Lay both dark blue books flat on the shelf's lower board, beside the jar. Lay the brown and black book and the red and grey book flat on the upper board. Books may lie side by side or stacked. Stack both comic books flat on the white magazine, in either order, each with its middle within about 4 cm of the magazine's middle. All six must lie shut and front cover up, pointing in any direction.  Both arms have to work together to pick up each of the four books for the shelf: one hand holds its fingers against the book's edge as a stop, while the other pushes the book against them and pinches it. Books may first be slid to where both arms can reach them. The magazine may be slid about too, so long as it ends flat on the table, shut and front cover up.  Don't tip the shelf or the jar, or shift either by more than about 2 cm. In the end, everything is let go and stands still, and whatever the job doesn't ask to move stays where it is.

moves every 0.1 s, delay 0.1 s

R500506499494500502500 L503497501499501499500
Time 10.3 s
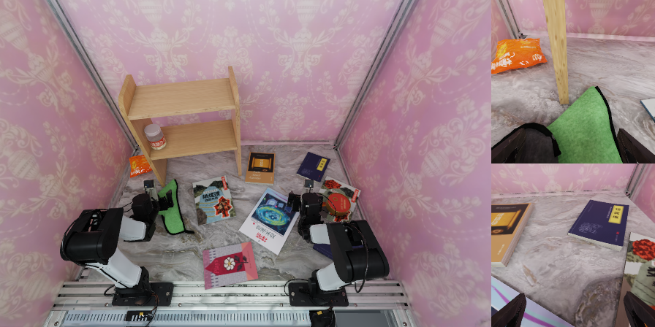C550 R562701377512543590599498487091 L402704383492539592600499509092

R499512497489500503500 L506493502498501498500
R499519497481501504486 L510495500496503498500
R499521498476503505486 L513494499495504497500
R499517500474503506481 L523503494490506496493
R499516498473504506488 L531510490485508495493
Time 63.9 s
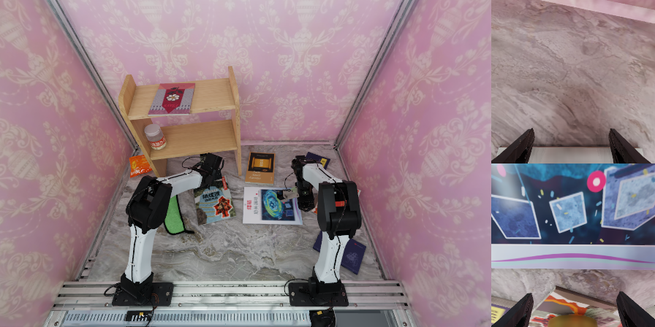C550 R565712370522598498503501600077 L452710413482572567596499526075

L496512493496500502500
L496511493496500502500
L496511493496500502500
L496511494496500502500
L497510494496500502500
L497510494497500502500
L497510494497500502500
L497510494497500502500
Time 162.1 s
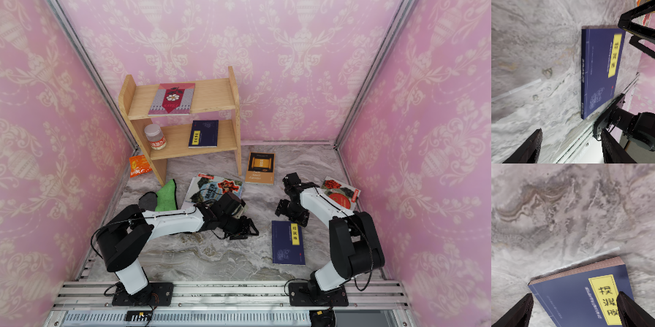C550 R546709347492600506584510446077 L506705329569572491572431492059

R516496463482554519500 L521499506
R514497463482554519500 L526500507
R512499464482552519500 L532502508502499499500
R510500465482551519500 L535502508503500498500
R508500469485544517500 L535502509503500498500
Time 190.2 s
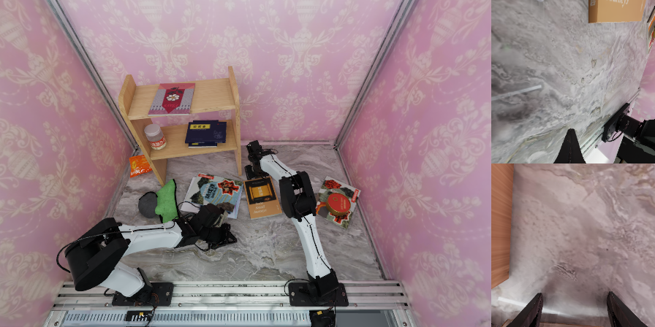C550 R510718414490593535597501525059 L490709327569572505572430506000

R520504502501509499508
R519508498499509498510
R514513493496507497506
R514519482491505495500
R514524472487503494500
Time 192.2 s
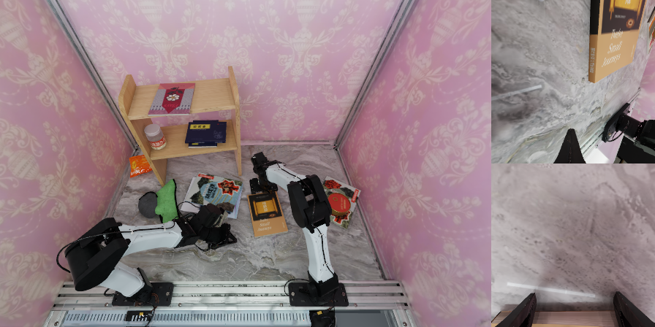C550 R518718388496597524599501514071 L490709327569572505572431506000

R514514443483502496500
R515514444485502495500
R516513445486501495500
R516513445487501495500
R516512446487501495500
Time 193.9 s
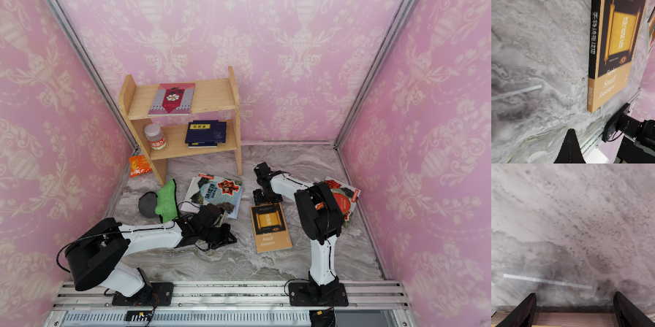C550 R521718376497597523599500515071 L490709327569572505572431506000

R506511461491499496500
R509511455488500495500
R512511450486500494500
R515511445485501494500
R516511442484501494500
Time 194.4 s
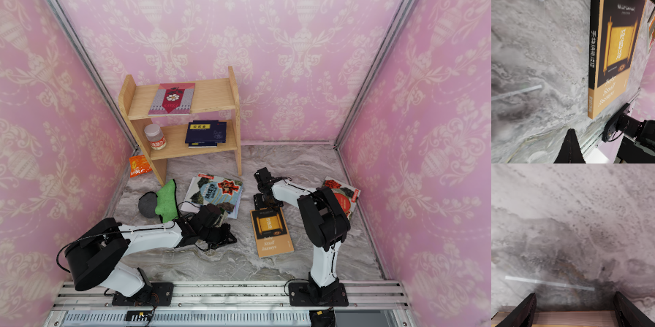C550 R522718369496597524599501514071 L490709327569572505572431506000

R518511439483501493500
R519511439482501492500
R518511444482501492500
R517510448482500492500
R516510454483499493500
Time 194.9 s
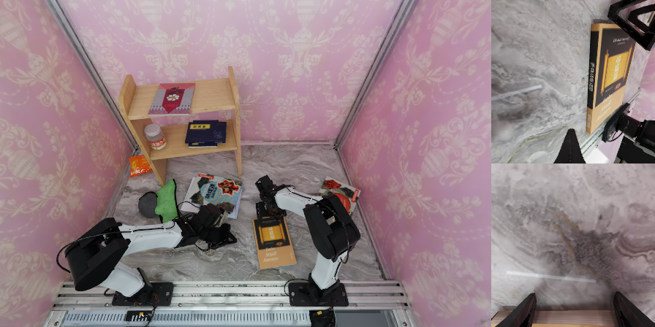C550 R524718359498598521599500510071 L490709327569572505572431506000

R515510457484498493500
R511506469487498494500
R507503480490497495500
R506501490493497496500
R505499500495497496500
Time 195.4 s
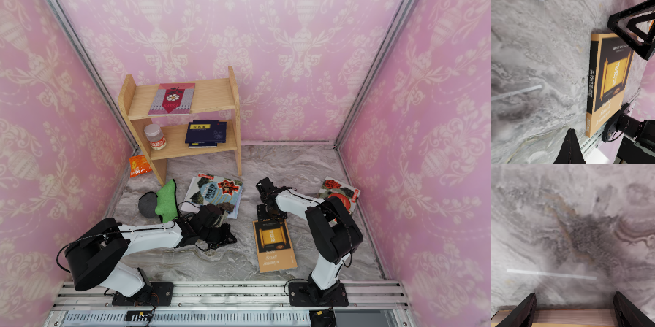C550 R525718357498598519600500509071 L490709327569572505572431506000

R504496504496497497500
R502493507497497498500
R501494506498498499500
R500494507
R499494505500499500500
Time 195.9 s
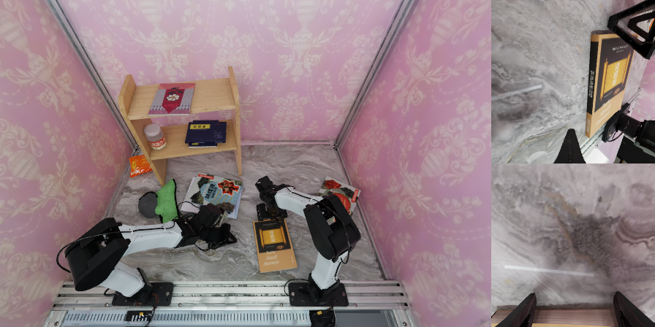C550 R525718357499599516599499511071 L490709327569572505572431506000

R497494503
R497494503
R498494503
R499494503
R499494503
R499494503
R499494503
R499494503
R499494504
R499495504
R499496503
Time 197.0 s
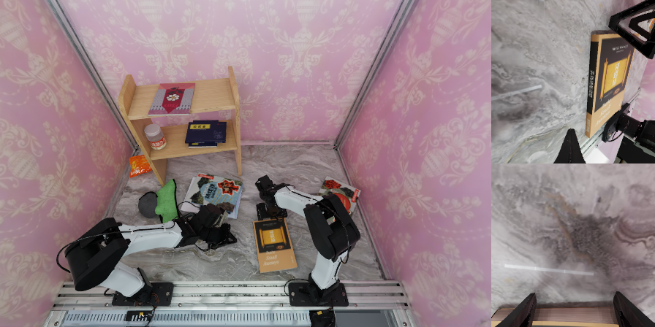C550 R525717357499599516599499511071 L490709327569572505572431506000

R499497502
R499497502
R499497503
R499497503
R499498503
R499498503
R499498503
R499498503
R500498502
R500499502
R500499502
R499499501
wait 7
R501489499499501501500
R503479496497503502500
R503470494497507503500
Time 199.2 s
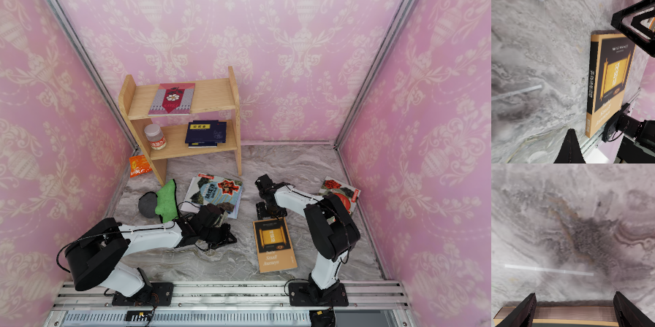C550 R524715357499599515599499511071 L490709327569572505572431506000

R504465492497510505500
R510476484494518506500
R514490477491524506500
R519499470486533508500
R522501466484540510500
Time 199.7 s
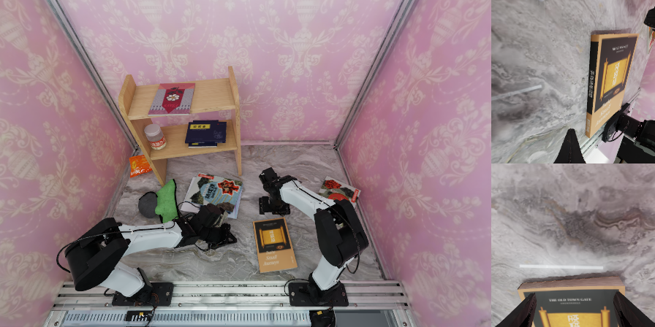C550 R527707355495599511600506492071 L490709327569572505572431506000

R525499463482548512500 L501501501
R525497462481553513500 L503501502500498500500
R523497462480554513500 L508499505501497499500
R521499461479554514500 L512496508502495498500
R519500460479553513500 L519496508503494497500
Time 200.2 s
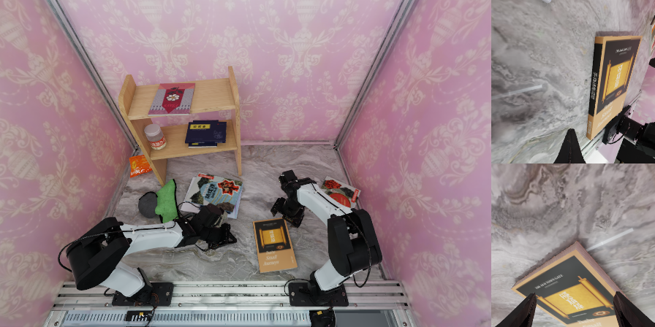C550 R539706345482598498574512434071 L490710328568573507572431509000

R518500460478553513500 L523498506503493496500
R515501463480548512500 L526502503502493496500
R513502466481544511500 L526503502502492497500
R510503474486534509500 L526503501502493497500
R508503481490527508500 L525502501502493497500
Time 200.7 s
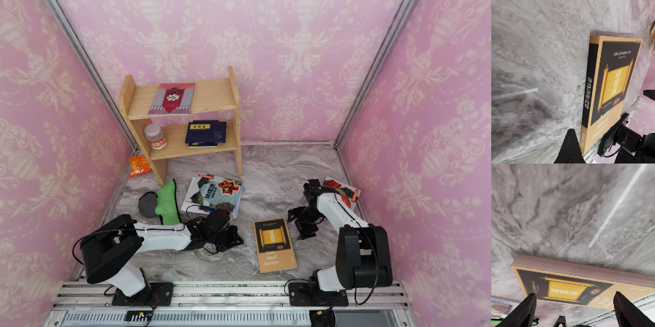C550 R548706334467594495524503403071 L498713326568572510571431513000

R504506487493517505500 L520501501502495497500
R501509489495510503500 L515501501501497498500
R498508491496505502500 L510499502501498498500
R498506492497503502500 L507497502
R498503493497501501500 L502498500501500499500
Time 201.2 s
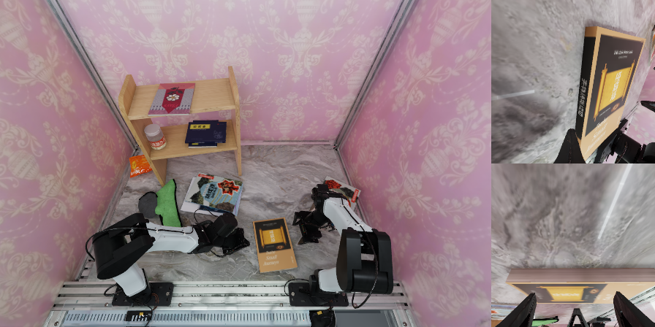C550 R549707333464593496511500401071 L503714326568572513571431515000

R499502493497500500500 L498500498
R499502493 L498500498
R499502493 L498500498
R500502493 L498500498
R500502493 L498500498
R500502493 L498500498
R499502493 L499498499
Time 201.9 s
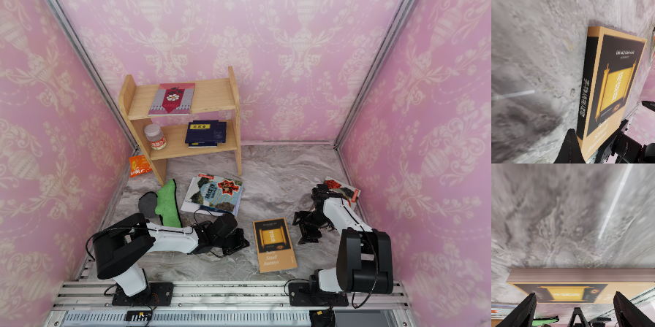C550 R549707333463593496511500401072 L502715325568572513571431515000

R499502493 L501497500
R500502494 L501496500
R500502494 L501496500
R500502494 L501496500
R500502494 L501497500
R500502494 L501496500
R500502494 L501496500
R500502495 L501497500
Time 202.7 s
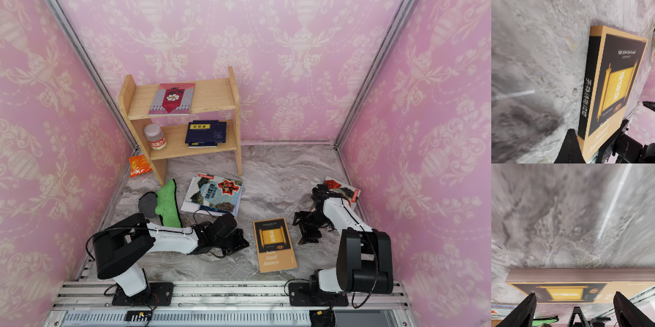C550 R549707332463593495511500401072 L502715325568572513571431515000

R500502495 L501497500
R500502496 L501497500
R500502497 L501497500
R500501498 L500497500
R500501498 L500497500
R500501498 L500497500
L500497500
L500497500
L500497500
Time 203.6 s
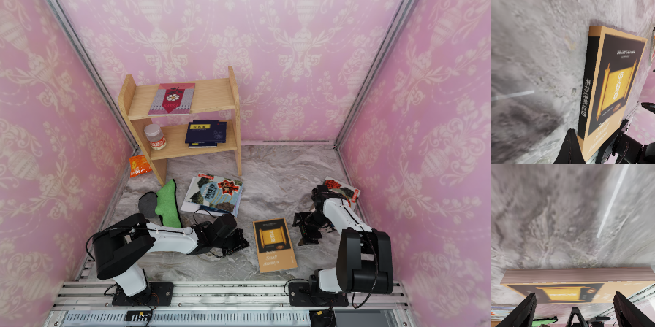C550 R549708331463593494511498401072 L502715325568572513570430515000

hold
hold
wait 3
R500506501 L500505498499501501500
R500512502501501500500 L500509496
R501518503 L501514496
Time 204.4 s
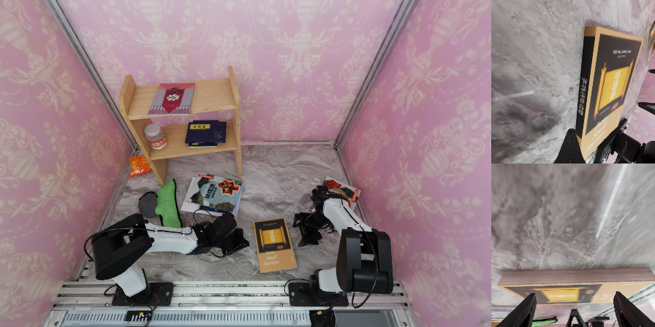C550 R549709330463593493511497401072 L502714325569571513570430514000

R501521506503502500500 L501518496499500501500
R501520507503501500500 L498525495498499504500
R501519506503501500500 L493531494497499506500
R501515506503501500500 L490530494496498507500
R501513505 L488529495496498508500
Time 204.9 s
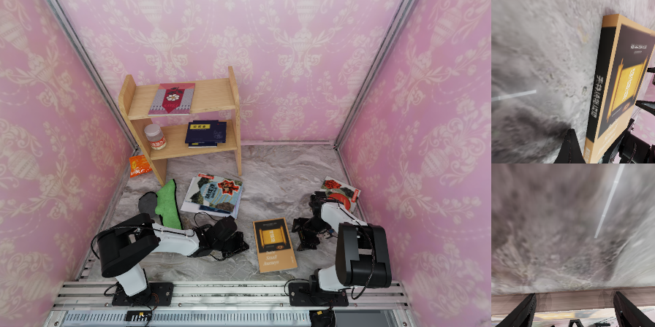C550 R549717328463593492510495401072 L502718324569572513570430513000

R501509505502501501500 L490525496495498508500
R501507504 L493522498495498508500
R500505504 L496521497495498508500
R500504504 L499520497495499508500
R500504504 L502520497495499508500
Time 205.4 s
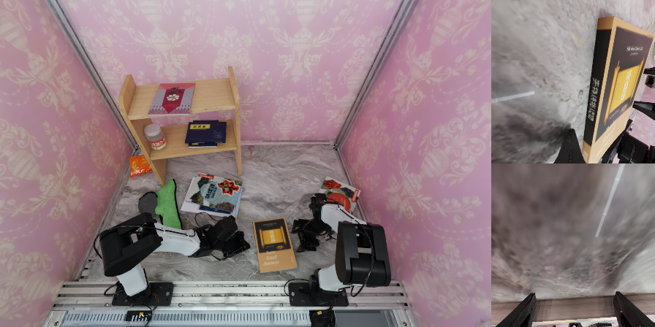C550 R549717328462592492508495400072 L503718324569571513570430513000

R501504505 L504520497495499507500
R501504504 L506520497496499507500
R501504504 L506519497496498507500
R500504504 L507519497496498507500
R500504504 L507519497495498506500
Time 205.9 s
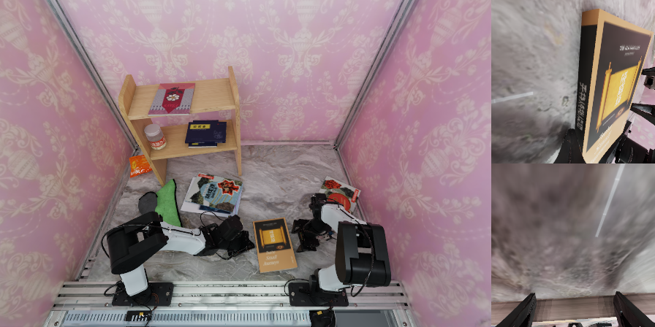C550 R549717328462592492508495400072 L508718325569571513570430512000

R500504504 L507518498496498506500
R500504504 L507518498496499506500
R500505504 L505518498496499506500
R500506504 L504518497496499506500
R500507504 L505516497497499504500
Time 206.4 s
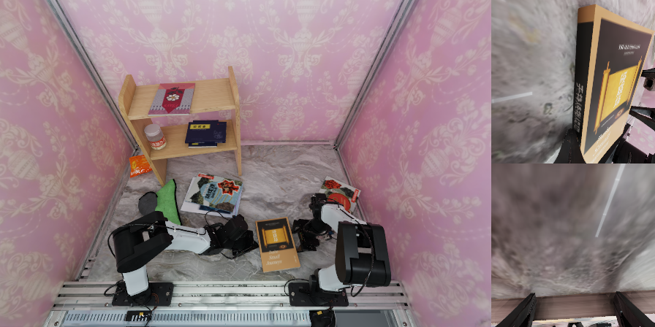C550 R549717328462592492509495400072 L511718325568572512571430513000

R500507504 L507515498497499503500
R500508503 L509513498497500502500
R499510503 L510511498498500501500
R499510501500501501500 L512509499498500500500
R499511500 L514507499499500499500
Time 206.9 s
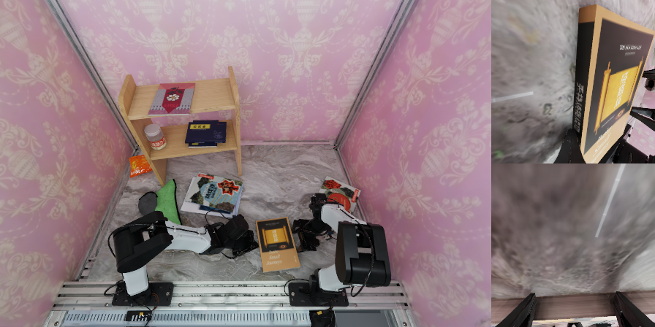C550 R549717328462592492509496401072 L511718325568572512571431513000

R499511500 L514507499
R499510500 L514507499
R499510501 L514507499
R499510500 L513507499
R499510500 L513507499
R499510501 L514507499
R499510501 L514507499
R499510501 L514507499
R499511500 L514507499
R499510500 L514507499
R499511500 L513507500
R499510501 L513507499
R499510500 L514507499
R499510501 L517494497500501494500
R499511500 L521481495502502489500
R499511500 L536463499505503482500
R499511500 L551445504507504475500
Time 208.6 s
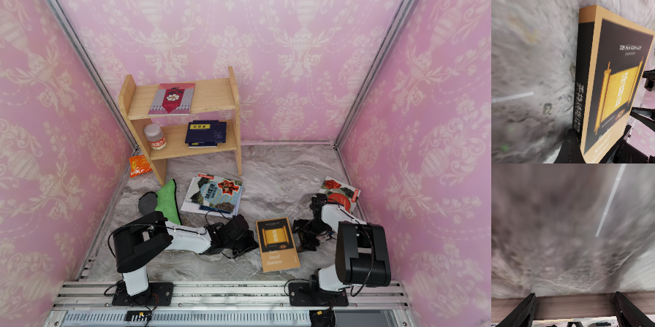C550 R549717328461592493509496400072 L511718325568572513571431513000

R499510500 L558435505509506472500
R499510501 L565424505510507467500
R499510501 L569411506512507464500
R499510500 L573398507513508461500
R499510500 L575386507514508458500
R498510500 L577375508515508455500
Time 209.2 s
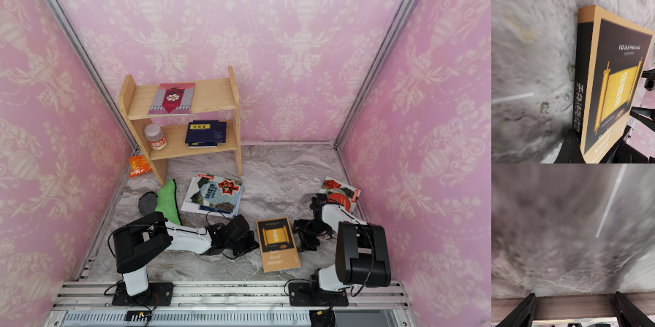C550 R550718329463593494510498401072 L513717325568572514571431513000

R494511500498502502500 L573373506515508455500
R488510497497502505500 L568372503515508456500
R488509497497502505500 L567371501515509455500
R488509496496502505500 L566371500515509455500
R487509495496502505500 L564380498513510457514
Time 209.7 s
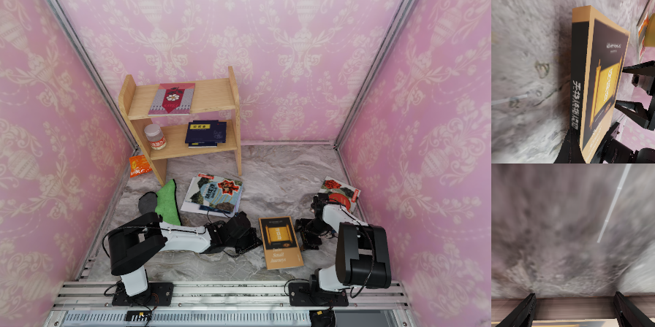C550 R553718330467594496510499400072 L516709326572567515567426510000

R485510496496502506500 L559391495511511460505
R481509494495501508500 L544422490507510470500
R482509493496500508500 L523462487503507483500
R486509492496499506500 L502495494499503494507
R487510491496498505500 L496505501497500496507
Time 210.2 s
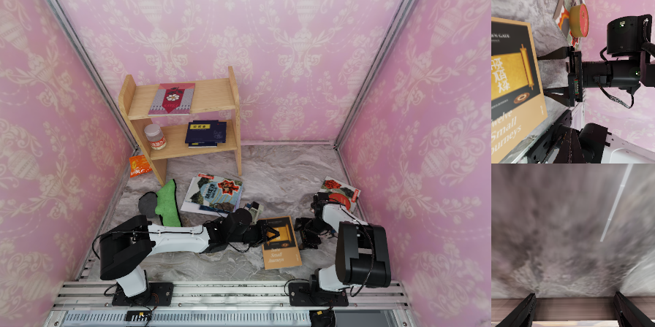C550 R552718331465594497506499400072 L529687324590542514543410498002

R489509491496498504500 L496505503498500493507
R490509491496498503500 L498503504499500489500
R490509491496498503500 L496504504500500484509
R490509491496498503500 L495505504501500481507
R491510491496498503500 L493514502500500481515
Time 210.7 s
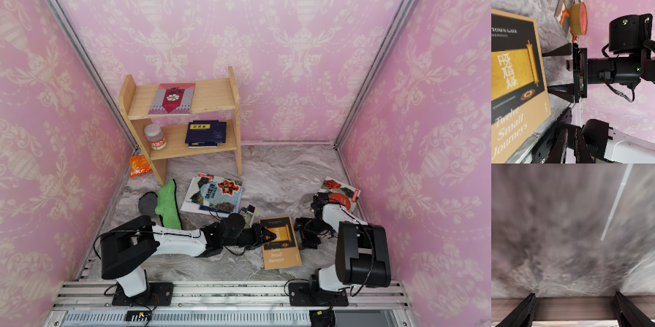C550 R551718331464593497506499400072 L525691323593533513534406498014

R491509491496497503500 L493517501500501481512
R491509491496497503500 L494521502499501484517
R491509491496497503500 L495525502498500487511
R491509491496497503500 L499520503498500490510
R491509491496497503500 L503516503498500493505
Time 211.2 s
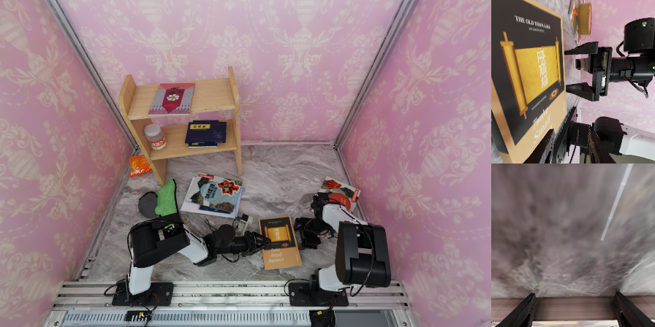C550 R551718331464593497506499400072 L521705322596524513524403501037

R491509491496497503500 L507501504499500493500
R491509491496497503500 L509491505500500492500
R491509491496497503500 L511481506502499489500
R491509491496497503500 L510476506503498487500
R491509491496497503500 L507475508502497488500
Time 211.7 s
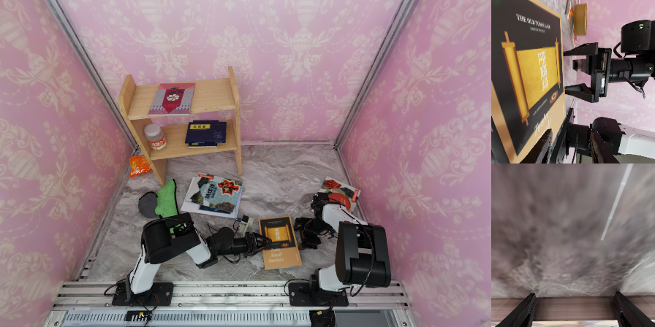C550 R551718331464593497506499400072 L523702323598516514516401500039

R491509491496497503500 L504475510502497489500
R491509491496497503500 L503482510502497494500
R491509491496497503500 L503487509503497497500
R491509491496497503500 L504495508501497504500
R491509491496497503500 L504501507500498509500
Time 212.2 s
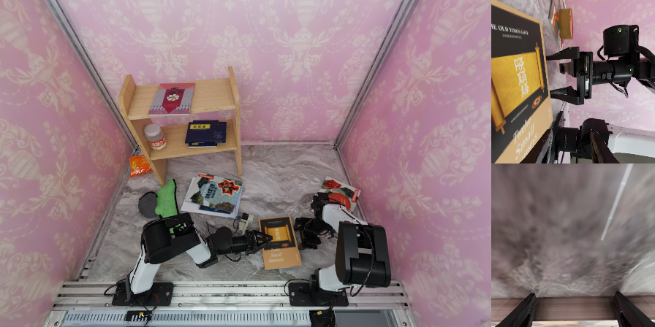C550 R551718331464593497506499400072 L523699324598511516512401498039

R491509491496497503500 L506505507498498515500
R491509491496497503500 L508508506497498518500
R491509491496497503500 L510507505497498519500
R491509491496497503500 L511507504497499519500
R491509491496497503500 L509507501497499518495
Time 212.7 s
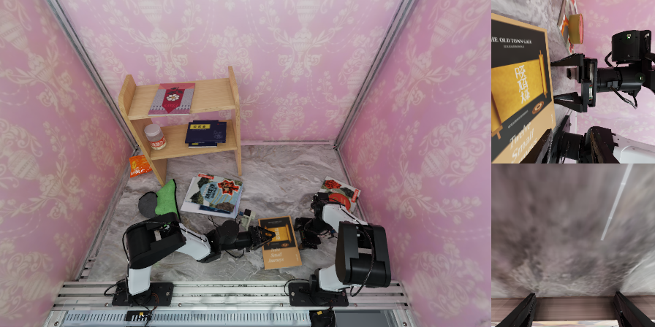C550 R551718331464593497506499400072 L526697327595527518527404500039

R491509491496497503500 L507507501498499516495
R491509491496497503500 L501510500498499514491
R491509491496497503500 L498512500498499512493
R491509491496497503500 L495515500497499510467
R491509491496497503500 L496515500498499509471
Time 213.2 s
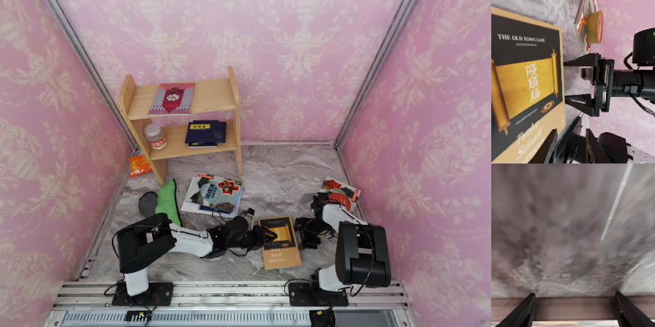C550 R551718331464593497506499400072 L526701326589543517543410504011

R491509491496497503500 L499507501499500505489
R491509491496497503500 L502500502
R491509491496497503500 L504496503
R491509491496497503500 L505494503
R491509491496497503500 L505493503
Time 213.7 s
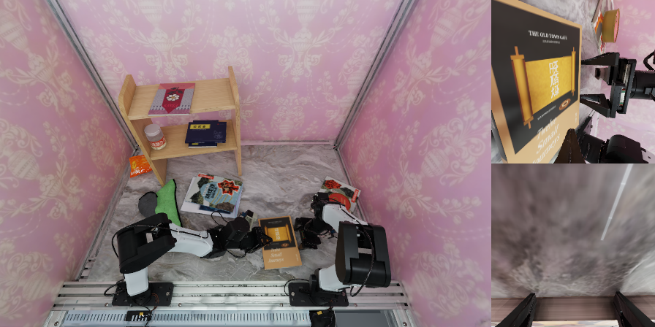C550 R551718331464593497506499400072 L525704326586548517548413505000

R491509491496497503500 L506493503
R491509491496497503500 L506492503
R491509491496497503500 L506492503
R491509491496497503500 L506492503
R491509491496497503500 L506492504
R491509491496497503500 L506492504
R491509491496497503500 L505493503
R491509491496497503500 L503496502
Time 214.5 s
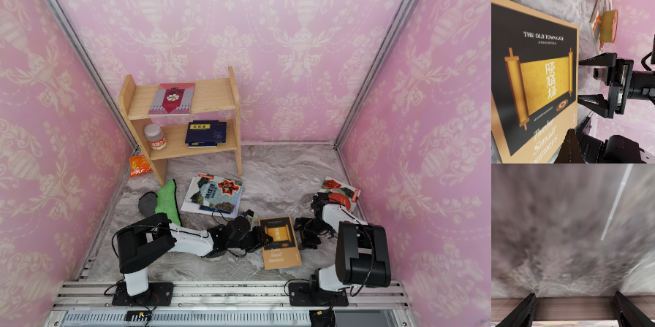C550 R551718331464593497506499400072 L525703326586548517548412505000

R491510491496497503500 L503497502
R491509491496497503500 L503496502
R491509491496497503500 L503496502
R491509491496497503500 L503496502
R491509491496497503500 L503496502
R491509491496497503500 L503496502
R491509491496497503500 L502497502
R491509491496497503500 L501498501
R491509491496497503500
R491509491496497503500
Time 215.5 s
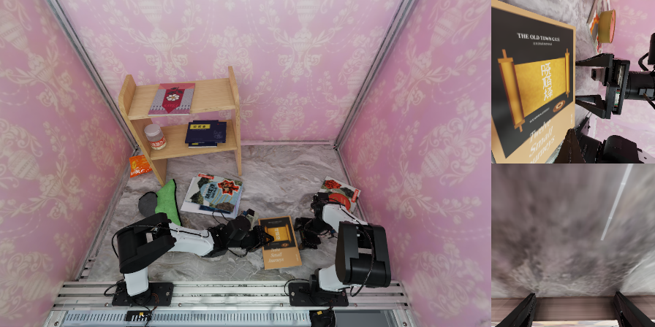C550 R551718331464593497506499400072 L526703326587547517547412504000

R491509491496497503500 L487512497497503508500
R491510491496497503500 L474525493494506516500
R491509491496497503500 L462527490492508523500
R491509491496497503500 L453527488491509527500
R491509491496497503500 L454532488492507524500
R491509491496497503500 L458539487493506520500
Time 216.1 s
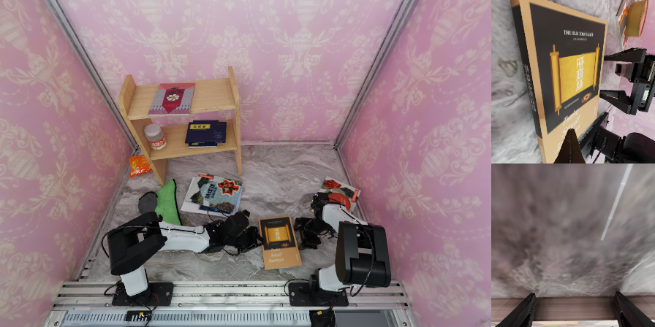C550 R551718331464593497506499400072 L515708325575565509565424505000

R491509491496497503500 L471539491495503512500
R491509491496497503500 L479535494497501506500
R491509491496497503500 L484535495496500505500
R491509491496497503500 L485537495496500506500
R491509491496497503500 L484537494495499507500
